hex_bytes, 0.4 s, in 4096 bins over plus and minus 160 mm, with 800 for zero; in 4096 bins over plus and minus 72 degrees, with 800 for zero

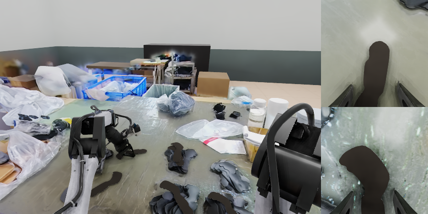R 369 543 440, 4 98 21, 98 0 -18, 55. L -146 544 780, 54 81 22, 40 -2 -92, 65. Camera 560, 0 37 93, 100 0 0

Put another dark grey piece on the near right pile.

7F58127F98048018036D07FF8057FC800800800555
